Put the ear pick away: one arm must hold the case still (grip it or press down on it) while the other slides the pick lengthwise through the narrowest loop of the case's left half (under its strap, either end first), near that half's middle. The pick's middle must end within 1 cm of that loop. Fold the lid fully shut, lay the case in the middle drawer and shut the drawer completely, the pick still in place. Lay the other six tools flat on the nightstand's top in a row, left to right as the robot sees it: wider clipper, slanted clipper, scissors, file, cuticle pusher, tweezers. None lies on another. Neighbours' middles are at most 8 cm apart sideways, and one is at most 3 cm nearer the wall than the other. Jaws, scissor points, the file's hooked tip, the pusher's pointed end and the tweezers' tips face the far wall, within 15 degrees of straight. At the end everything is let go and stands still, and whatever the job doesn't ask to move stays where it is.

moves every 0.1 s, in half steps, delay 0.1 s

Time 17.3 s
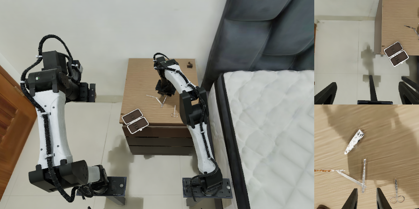C556 R513711404501600507592502461028 L430648358499587549600501501094

R492500509505506495500
R489500512505504496500
R489502513507504496500
R490498515507504496500
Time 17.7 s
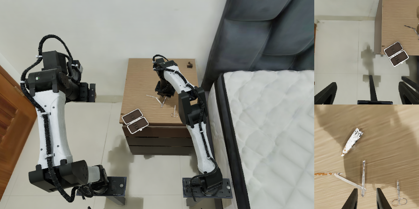C556 R513713403502600505592500460028 L430648358499587549600501501094

R490490515510504497500
R492486515510504497500
R492484515510502497500
R493484512508502498500
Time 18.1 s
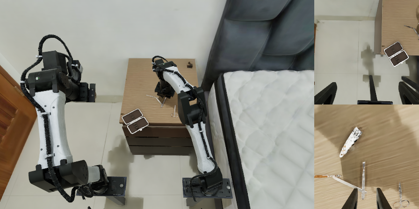C556 R513715403503600505591499459028 L430648358499587549600501501094

R493484512508502498500
R493484512508502500500
R495488510506502500500
R497494505
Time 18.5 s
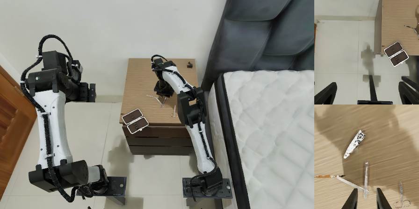C556 R512714404504600507591500459028 L430648358499587549600501501094

R501494504
R501494504
R501496502
hold
